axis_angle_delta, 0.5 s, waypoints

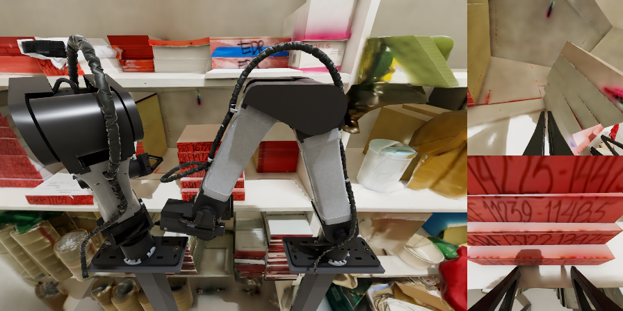R 168 63 31, 91 1 -42, 1 -100 0, 74. L 257 263 124, 87 -45 -22, -33 -84 43, 6. Camera -249 2 430, 87 0 -49, 1 -100 0

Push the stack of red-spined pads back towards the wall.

right position: 0.0 0.0 -0.7; rotation: 0.10 0.95 0.28 2.6; gripper: 7.5
left position: 0.0 0.0 -0.1; rotation: -0.60 -0.57 0.56 0.3; gripper: 0.8
